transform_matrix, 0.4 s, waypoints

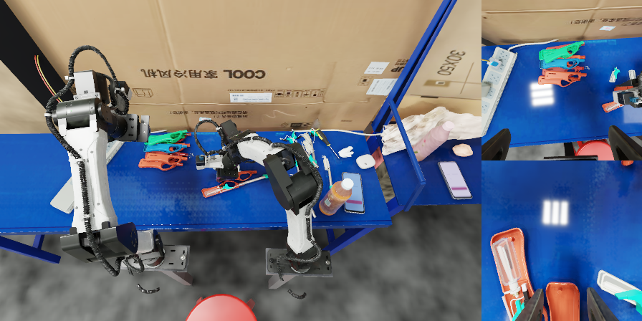R 292 46 32, -6 44 -90, 99 13 0, 40. L 278 272 312, 47 -2 -88, 0 -100 2, 94. Camera -155 -32 951, 48 0 -88, 3 -100 2
right matrix: -0.117 0.991 -0.061 0.292 0.888 0.132 0.440 0.046 0.444 -0.003 -0.896 0.032; gripper: 0.040
left matrix: 0.882 -0.003 0.472 0.278 0.004 -1.000 -0.015 0.272 0.472 0.016 -0.881 0.312; gripper: 0.094

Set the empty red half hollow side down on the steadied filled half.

right matrix: -0.117 0.991 -0.068 0.290 0.892 0.135 0.432 0.046 0.437 -0.010 -0.900 0.025; gripper: 0.041
left matrix: 0.881 -0.004 0.473 0.278 0.004 -1.000 -0.016 0.272 0.473 0.016 -0.881 0.312
